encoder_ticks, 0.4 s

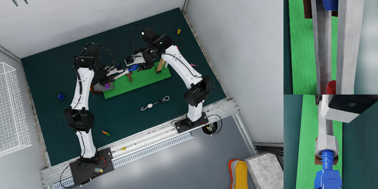R joints 17 110 111 -73 -31 -71, 378 -94 220, 10 57 -81, 99 2 14, 61. L joints -24 130 127 -84 26 67, 379 54 140, -14 -42 -89, -99 6 13, 29. Camera 9 12 1093, 23 -8 -97, -34 -94 0
2242,3304,3314,1220,1690,1235,61,1773,3527,3489,1091,2348,2813,29

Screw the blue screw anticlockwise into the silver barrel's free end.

2241,3336,3327,1199,1679,1231,62,1772,3528,3486,1096,2344,2814,0
